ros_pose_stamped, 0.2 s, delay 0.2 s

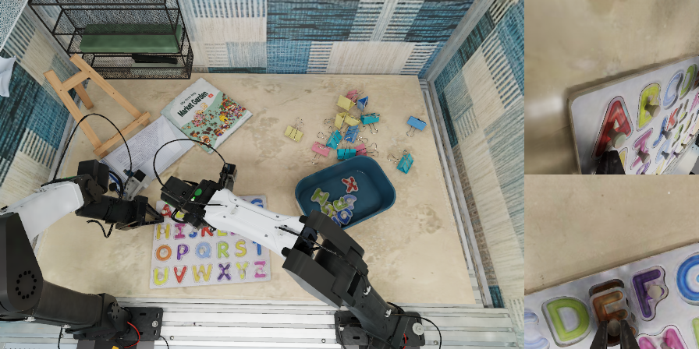R 274 66 32, 33 -8 -94, -23 -97 1, 8. L 249 244 18, 3 -64 -77, 6 -77 64, 0. Camera 47 -41 791, 40 2 -92, 2 -100 -1
right_pose: {position: {x: 0.2738, y: 0.0657, z: 0.0317}, orientation: {x: 0.979, y: -0.112, z: 0.169, w: 0.023}}
right_gripper: {position: 0.0080}
left_pose: {position: {x: 0.2489, y: 0.2437, z: 0.0181}, orientation: {x: 0.940, y: 0.033, z: 0.004, w: 0.341}}
left_gripper: {position: 0.0000}

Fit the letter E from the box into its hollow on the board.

right_pose: {position: {x: 0.2766, y: 0.0665, z: 0.0331}, orientation: {x: 0.978, y: -0.110, z: 0.178, w: 0.022}}
right_gripper: {position: 0.0011}
left_pose: {position: {x: 0.2425, y: 0.2511, z: 0.0056}, orientation: {x: 0.949, y: 0.038, z: -0.011, w: 0.312}}
